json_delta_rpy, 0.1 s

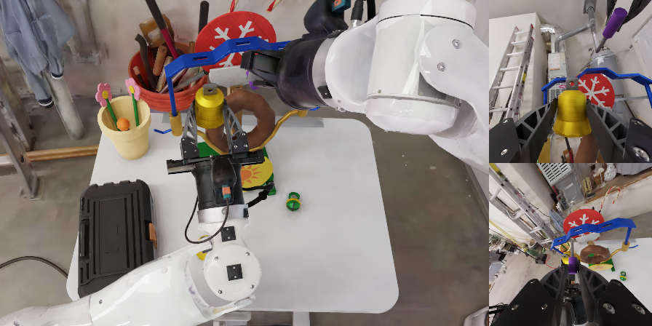R 438 -48 429, 58 48 -66, 19 -86 -47, 13. L 476 19 327, 90 13 42, 17 -98 -6, 45. Camera 7 -15 868, 56 -3 -83, -1 -100 3

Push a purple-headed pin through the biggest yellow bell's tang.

{"right": {"grip": 0.00}, "left": {"position": {"x": 6.8, "y": 1.5, "z": -1.0}, "rotation": {"roll": -0.9, "pitch": 0.7, "yaw": 0.6}, "grip": 0.00}}
